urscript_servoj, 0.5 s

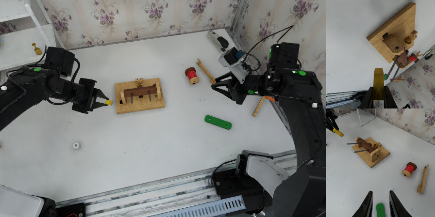R joints -21 55 47 -49 -51 -50, 250 -260 212, 61 60 -52, 70 -71 0, 26. L joints -21 91 67 -41 28 -83, 311 97 138, 19 -57 -80, 77 -42 48, 16. Camera -115 -8 712, 52 -12 -84, -21 -98 0
servoj([-0.3701, 0.9645, 0.8263, -0.8484, -0.8912, -0.8689]) # right
rq_move(185) # right
servoj([-0.3706, 1.5863, 1.1731, -0.7195, 0.4837, -1.4555]) # left
rq_move(212) # left

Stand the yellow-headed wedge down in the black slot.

servoj([-0.3698, 0.9566, 0.8105, -0.8540, -0.8920, -0.8712]) # right
rq_move(188) # right
servoj([-0.3573, 2.0707, 1.6581, -0.9693, 0.5016, -1.8862]) # left
rq_move(255) # left
